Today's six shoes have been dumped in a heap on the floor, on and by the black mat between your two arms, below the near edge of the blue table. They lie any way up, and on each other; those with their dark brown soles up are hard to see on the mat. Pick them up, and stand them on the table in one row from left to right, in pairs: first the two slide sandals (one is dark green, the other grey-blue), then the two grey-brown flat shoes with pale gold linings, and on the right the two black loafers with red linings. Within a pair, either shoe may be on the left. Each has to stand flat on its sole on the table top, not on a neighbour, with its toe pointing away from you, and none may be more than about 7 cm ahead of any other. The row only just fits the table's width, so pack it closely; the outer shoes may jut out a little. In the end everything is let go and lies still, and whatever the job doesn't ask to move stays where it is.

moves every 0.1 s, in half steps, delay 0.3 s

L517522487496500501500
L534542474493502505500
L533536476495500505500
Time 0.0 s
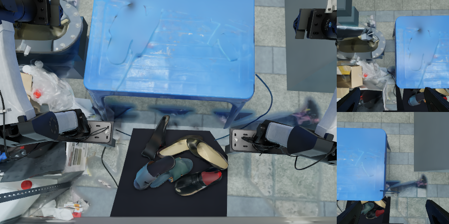C579 R591663340502587550600500498092 L418663349502588548600502493093

L532530474501496506500
L534534472503496507500
L539542469501496506500
L537542469501494506500
L537544471501494506500
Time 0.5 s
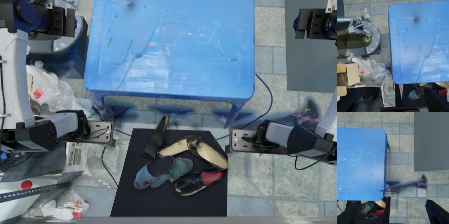C579 R591663340502587550600500498092 L427674343503591541599503486093

L539548469501492506500
L524532480503490505500
L522532480505490505500
L527538479507492506500
L535548470503494505500
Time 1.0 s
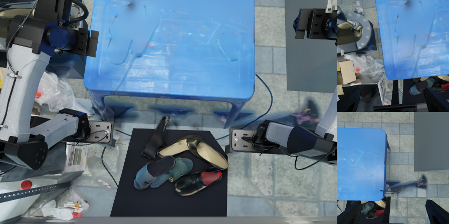C579 R591663340502587550600500498092 L438685336501593536598507481093

L520532482505492503500
L522532482505490503500
L527538479507492504500
L534548472505494503500
L522532482506490501500
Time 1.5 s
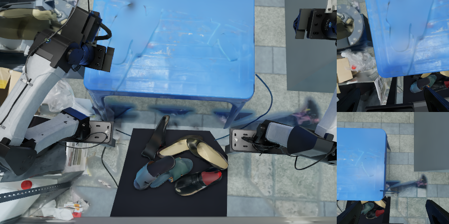C579 R591663340502587550600500498092 L445695330498594535597510478093

L522532484506490501500
L526540481507492504500
L532556472503494505500
L522542482503492505500
L522542482505492503500
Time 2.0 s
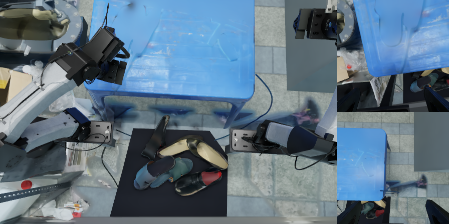C579 R591663340502587550600500498092 L452706323496594534596513474093

L529546477508494502500
L533556468505496503500
L520538480505492503500
L522538482508492502500
L531542478508494500500
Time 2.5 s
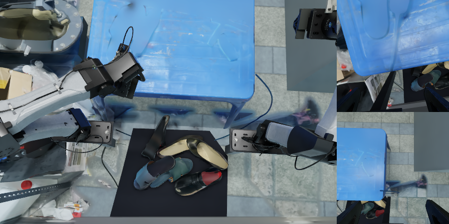C579 R591663340502587550600500498092 L459718315494594533594517470093

L535554468506496501500
L522536480506492499500
L522536480507492497500
L529542475509494498500
L533556466506498499500
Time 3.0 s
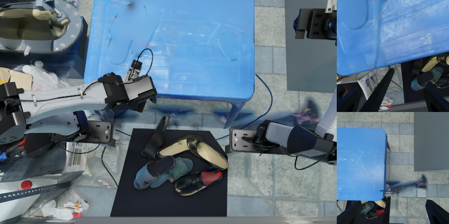C579 R591663340502587550600500498092 L465728308492594533592519467093

L521540478506494501500
L520538480506494499500
L529544475507496497500
L531558466506498499500
L519542477506496499500
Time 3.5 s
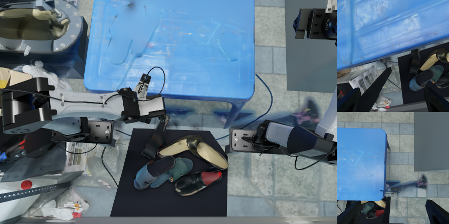C579 R591663340502587550600500498092 L471737301492594534592520465093

L519542477507496497500
L528548475505496495500
L529562467504498499500
L519544477
L525544479505498497500
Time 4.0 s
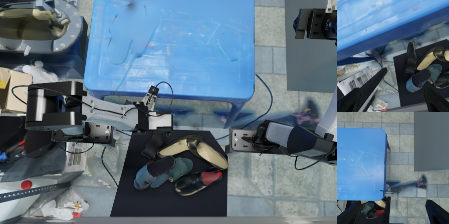C579 R591663340502587550600500498092 L477749294494594534591520462093

L538552475504498493500
L541564470503500495500
L537544477503498495500
L541544478502498492500
L548554477502498490500
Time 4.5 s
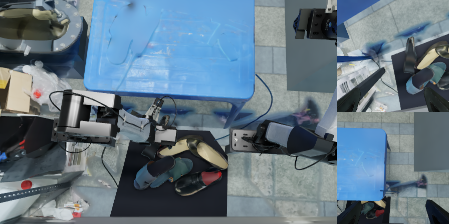C579 R591663340502587550600500498092 L479762288491593535589524460093

L546570473502500492500
L535552479
L535552480501500494500
L541560480500500492500
L544576476499502494500
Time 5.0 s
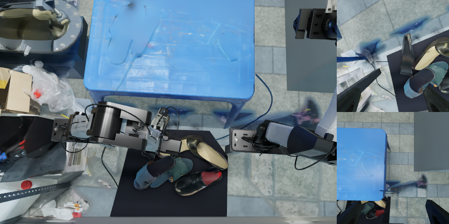C579 R591663340502587550600500498092 L482775284492593536588524458093

L530556482
L529558486
L536566485500500492500
L536580483499502494500
L525558487
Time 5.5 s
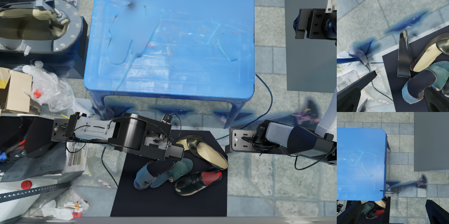C579 R591663340502587550600500498092 L486787281493593536587524456093

L524560491499502494500
L530568494498502491500
L527584495499504494500
L517558497
L517554506
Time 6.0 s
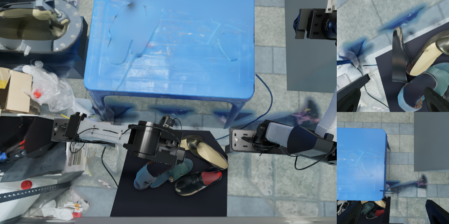C579 R591663340502587550600500498092 L490802279496593536587521455093

L522554511
L522558513
L511544515
L515536515
L520532514
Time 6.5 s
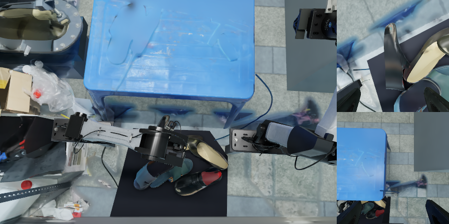C579 R591663340502587550600500498092 L490815280497593536586521453093

L518530514
L514526513
L514522511
L516522511
L516520511
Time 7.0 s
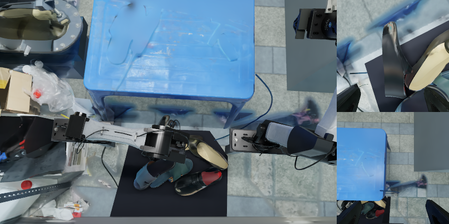C579 R591663340502587550600500498092 L490821282496593535585521453093

L516522513
L514516511
L514512509
L515506505
L515506505
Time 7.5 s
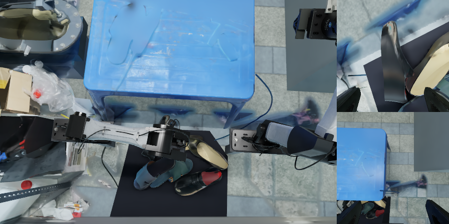C579 R591663340502587550600500498092 L490824283496594535585521453093

L515506505
L515506505
L511504504
L507502506
L503500505
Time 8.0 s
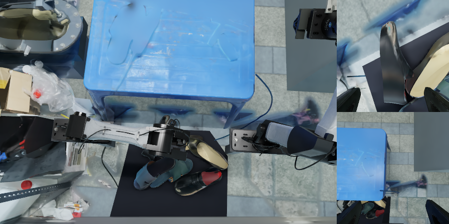C579 R591663340502587550600500498092 L491825283497594535586520452093

hold
hold
hold
L503512513500500500500
L507526524498500502500
L508542532
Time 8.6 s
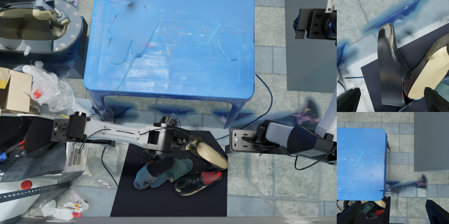C579 R591663340502587550600500498092 L492825284498594535586520453093

L506548532495500503500
L503554525
L500554520
L501556516496504501500
L499556514496504501500
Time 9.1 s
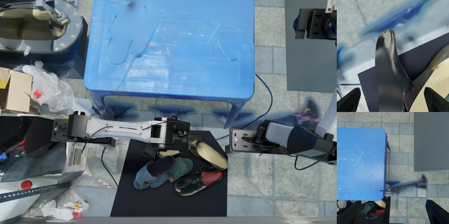C579 R591663340502587550600500498092 L493834290497594535587520455093

L501538506
L501532504
L505530503
L505530505
L499526504
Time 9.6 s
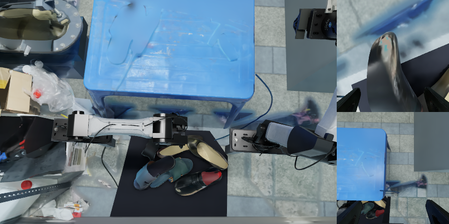C579 R591663340502587550600500498092 L493844294497594535586520454093

L500522502
L502518500
L504516499
L502516498
L500518500
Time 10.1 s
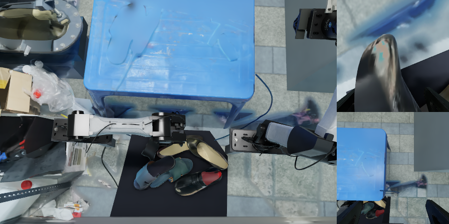C579 R591663340502587550600500498092 L493849296497594535586520453093

L498514500
L496510497
L499504494
L501502494
L502502492
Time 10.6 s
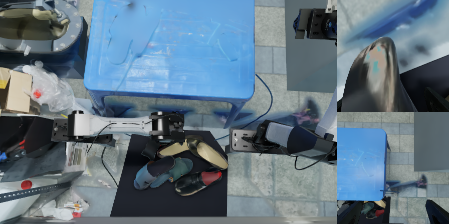C579 R591663340502587550600500498092 L493852297497594535586520453093

L500502492
L499502494
L499502494
L499500496
hold
hold
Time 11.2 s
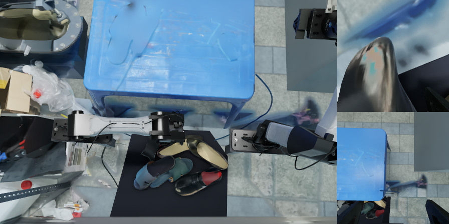C579 R591663340502587550600500498092 L494852297498594534586519453093

hold
hold
L500500500500500500460
L500498500500500500460
L500500500500500500460
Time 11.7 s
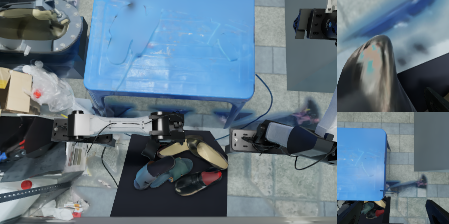C579 R591663340502587550600500498092 L494852296498594533586518453093

L500500498500500500460
L500500498500500500460
L502500498500500500460
L502500498500500500460
hold
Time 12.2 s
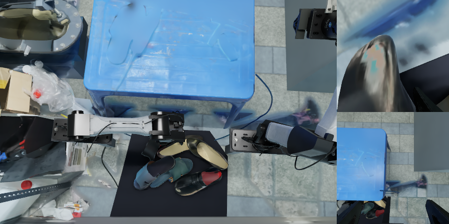C579 R591663340502587550600500498092 L493852297497594533586519452062

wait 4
R482502486499498504500 L515472499499500496490
R467506473498496508500 L526444501499498494490
R453508458498494512500 L540418502500500492490
R462500466500496512500 L550428504502500490490
R453494460501496515500 L558420504503500486490
R440496453500494518500 L548412504502498488490
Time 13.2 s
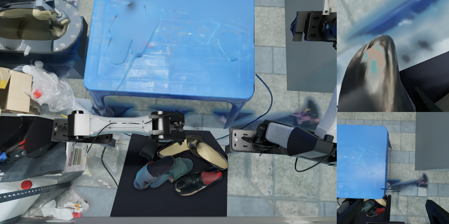C579 R588665337499588547600501500092 L490848296494595532585521452062

R432496445502494521500 L542404504502498488490
R430492441504494521500 L547404499501496484490
R431494437502494523500 L544404493502496482490
R430496435499494524500 L537404487502496482490
R448496453498498520500 L533426488501496484490
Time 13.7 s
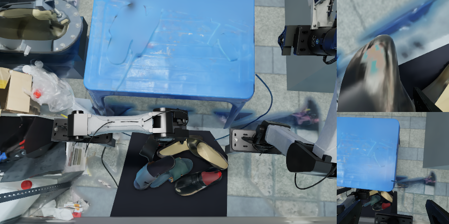C579 R578664327490588547600508505092 L494835296497595532586519452061

R449498451498498522500 L534424484501496484490
R446500446495496524500 L536416485500494480490
R436502432494492527500 L541398480500494478490
R453498450497496524500 L540418486500496480490
R460510465496498522500 L544416484500494478490
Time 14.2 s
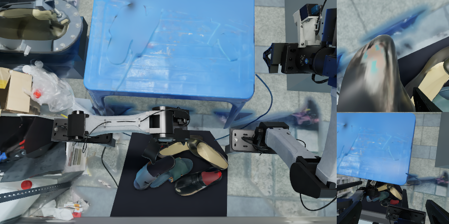C579 R567664316478586546598519511092 L496822293502595531588513454061

R460520476494498519500 L538412483498494477490
R453530482492496519500 L537398477498494477490
R466518487495500515500 L534422484500496480490
R478524500496504509500 L540420484498494477490
R483534515499506506500 L532414482498494479490
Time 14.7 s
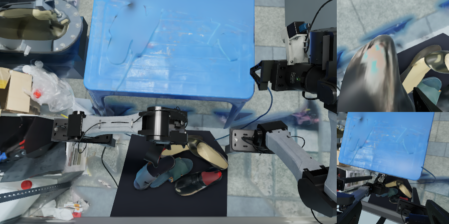C579 R558666308466584543594529517092 L499808289510595529589505455061

R483548521498506502500 L531400478497494477490
R491532513498506500500 L540392475497494473490
R501514506500506498500 L539390479497494473490
R504500503502506500500 L533394480497494475490
R504498503 L529394486497492475490
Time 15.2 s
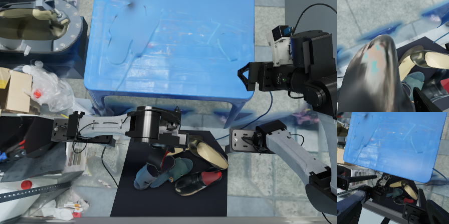C579 R554673310463584541593533517092 L504794285520594528590494457061

R502498502 L531394486497492473490
R502496502 L531400490499492473490
R501496504 L532398492497494473490
R500496502 L531396496497492473490
R499494504504500501500 L531398498497492473490
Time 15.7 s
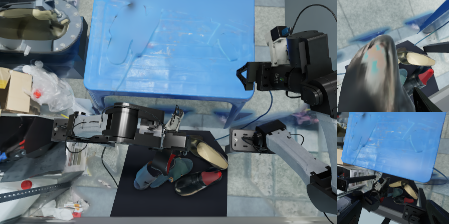C579 R554673311464583542593533515092 L508776281531592525589482459061

R499492504 L537396499498492471490
R500492502 L535394501498492471490
R500492502 L532394504496492471490
R500490502 L535392509496492469490
R499490504 L536392513496492469490
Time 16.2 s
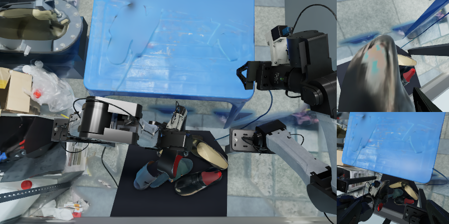C579 R554673311464583542593533515092 L513760280541588524588470462061

R499488504 L535392517496492469490
R499488504 L535392528494492468490
R499488504 L538388534495490466490
R499488504 L540384537495492466490
R499488504 L534406525497494473490
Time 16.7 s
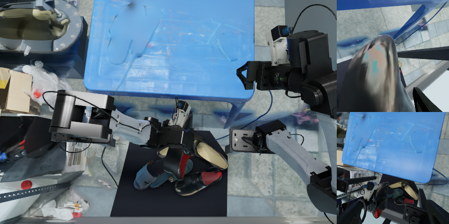C579 R554673311464583542593533515092 L518743281552582523583457465061

R499488504 L541404531498496469490
R500490502 L547396538499494467490
R500494500 L553378552497494463490
L551386539499496465490
L552386543499496463490
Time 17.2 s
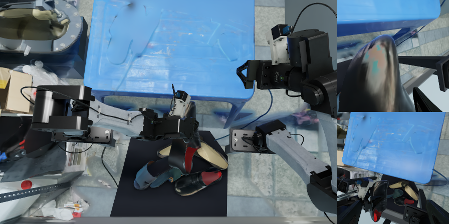C579 R554672311464583543593533515092 L520733289558578523581448472060

L551388549499496463490
L553380562500494461490
L550386547501496464490
L554380548502496460490
L554378556502496458490
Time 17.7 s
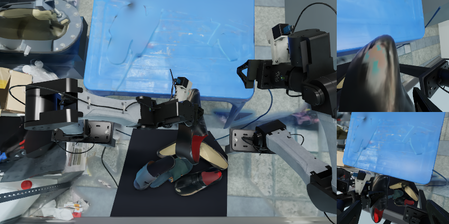C579 R554672311464583543593533515092 L524724299564573525577440478060

L557372571502494458490
L548384555504496462490
L548386553504498462490
L550392557504498462490
L552384574504496460490
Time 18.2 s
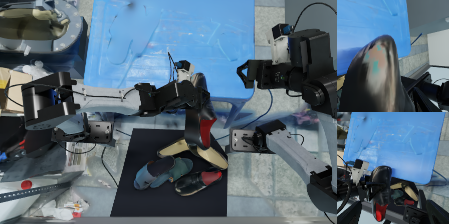C579 R554672311464583543593533515092 L528715309570565529571431483060

L548398557505496466490
L544408556504496468490
L545410560502498468490
L550400577503496464490
L541404561505496466490
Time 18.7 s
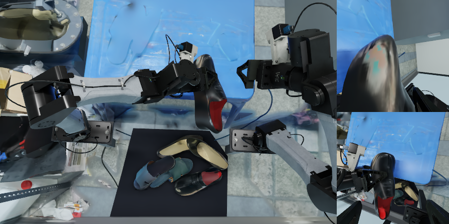C579 R554672311464583543593533515092 L533707320576557531563423487060

L541400557505496466490
L540404555505498466490
L541404561503496466490
L535406558502496468490
L533408548504496468490
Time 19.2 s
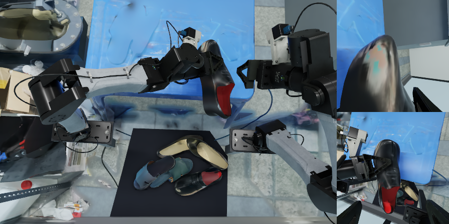C579 R554672311464583543593533515092 L538702331580550534556418489060

L531410539504498470490
L526414532504498472490
L525414529504498472490
L523416529506498473490
L523416529506498473490
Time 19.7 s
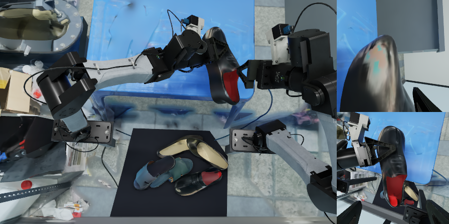C579 R554672311464583543593533515092 L541698339581545537551415492060

L523416529505498475490
L523414529505500475490
L520414522505500475490
L517418518507500477490
L516422513507500477490
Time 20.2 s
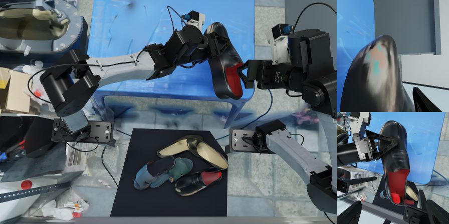C579 R554672311464583543593533515092 L542697343582543538549413493060

L516422513507500477490
L516422511506500479490
L516424513506500479490
L512432511506500481490
L507454507505500487490
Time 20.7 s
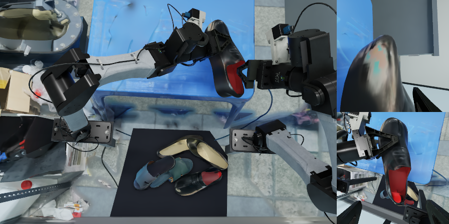C579 R554672311464583543593533515092 L542695344583541538547412493060

L500476500
L498484498
L498484498
L498484498
L498486498
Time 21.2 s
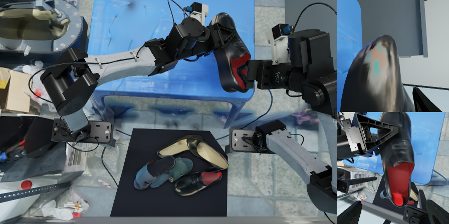C579 R554672311464583543593533515092 L544689345586535538541409492060

L498486498
L498486500
L498488500
L500494500
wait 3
R504514503504496503500
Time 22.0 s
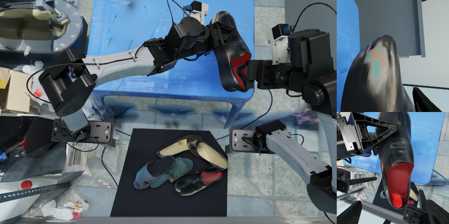C579 R554672311464583543593533515092 L544687345586533539539408491060

R507528506507490506500
R502546511505488505500
R494552509501484504500
R488548508499484504500
R489544506497488504500
R487536505497490504500
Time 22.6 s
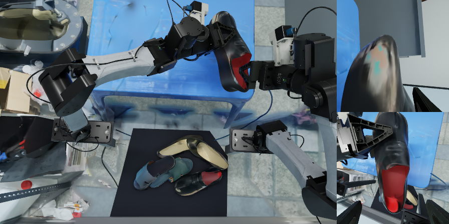C579 R555675313462579548593533519092 L544687345586533539539408491060

R489532506497494504500
R489532506495496503500
R487532503495496503500
R487532503493496503500
R487530502493498503500
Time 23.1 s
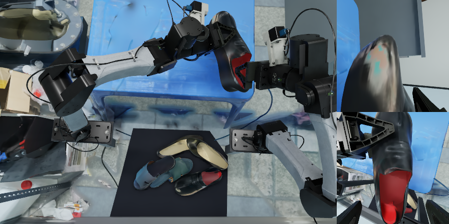C579 R554680315460579547592533522092 L544687345586533539539408491060

R492526500493498503500
R494524499493500503500
R496522499494500501500
R496520499494500501500
R496520499494500501500
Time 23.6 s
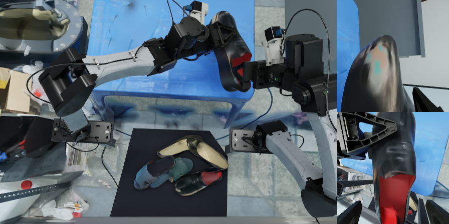C579 R553681316459578547591533524092 L544687345586533539539408491060

R498516498
R498510500
R498506500
hold
hold
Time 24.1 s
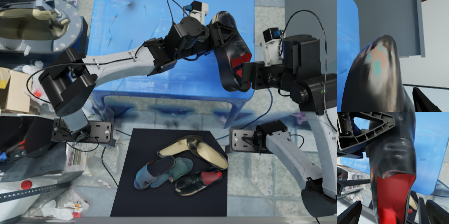C579 R553684316459579545591534523092 L544687345586533539539408491060

hold
hold
R491510506
R485522513
R485532513
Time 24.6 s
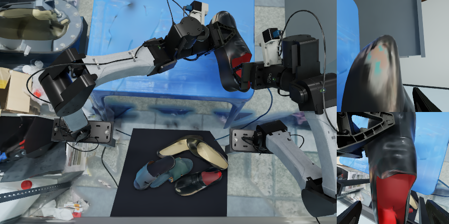C579 R553684316459579545591534523092 L544687345586533539539408491060

R489532512
R494526511
R498518512
R502516511501506496500
R502516511501506496500
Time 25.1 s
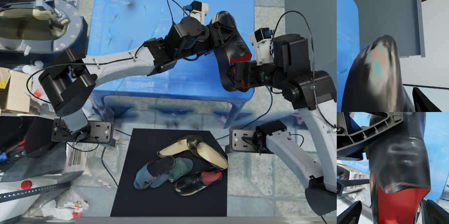C579 R548689318455578543589537525092 L544687345586533539539408491060

R502516509501504496500
R500516510
R502512509501504496500
R505508505501504494500
R507504504501504494500
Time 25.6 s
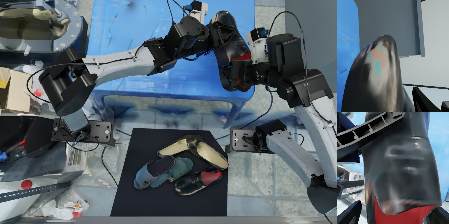C579 R547692320455578544589537525092 L544687345586533539539408491060

R507502504503504495500
R507500506
R507502504
R507502504
R504500503
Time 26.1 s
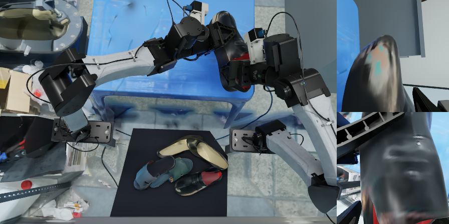C579 R546693321456579543590537524092 L544687345586533539539408491060

hold
hold
hold
hold
R500498500500498502460
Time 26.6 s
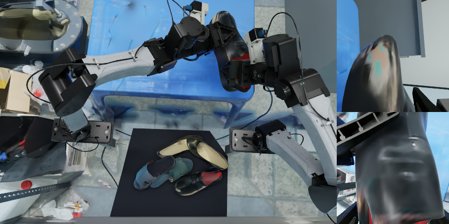C579 R547693321459579544591535523092 L544687345586533539539408491060

R500498500500498502460
R498498500500498502460
R498498500500498500460
R498498500500498500460
R500498500500498500460
